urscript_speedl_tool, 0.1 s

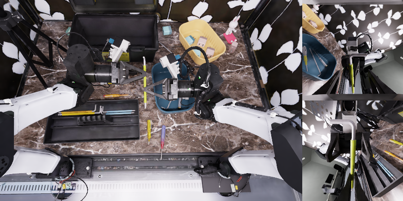R 6 485 235, -100 3 -1, 2 89 45, 7. L -15 460 275, 100 2 1, 2 -89 -46, 65. Camera 700, 3 93 38, 100 -3 0

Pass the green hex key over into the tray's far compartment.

speedl(in_tool([0.000, 0.000, 0.000, 0.02, 0.03, 0.00]), a=5) # right
rq_move(255) # right
speedl(in_tool([-0.004, -0.002, 0.004, -0.01, 0.00, -0.02]), a=5) # left
rq_move(77) # left
